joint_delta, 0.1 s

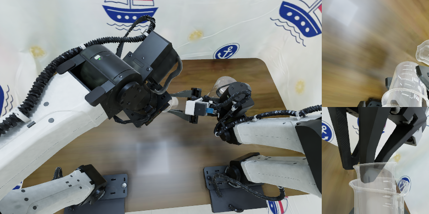R joints 16 80 11 70 -65 -32, 211 -9 180, 15 99 0, 83 -13 55, 40. L joints -47 71 70 -68 3 -82, 179 30 206, 22 -29 -93, 53 -77 37, 27. Camera -7 50 607, 43 -8 -90, -8 -100 5

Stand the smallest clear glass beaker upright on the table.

R501495499496511500460 L503502493478502499499
